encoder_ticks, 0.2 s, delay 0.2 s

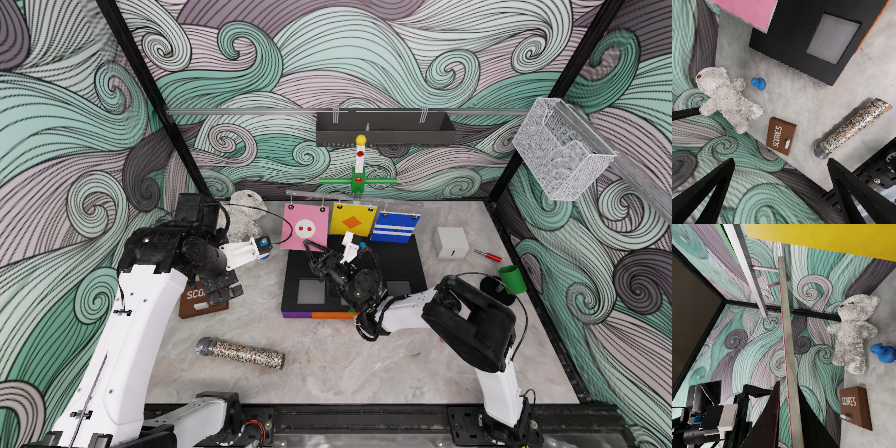R joints 52 121 60 77 7 83, 355 127 230, 68 68 28, 26 13 -96, 15. L joints -2 72 84 -77 -2 64, 266 297 258, 41 2 -91, -83 -39 -38, 96. Camera -55 59 792, 65 0 -76, 0 -100 0
2639,3428,2725,2930,2129,2991,15,2020,2871,2999,1169,2026,2782,96

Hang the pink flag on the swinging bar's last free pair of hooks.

2624,3462,2751,2889,2133,3105,38,2020,2871,2999,1169,2026,2782,97
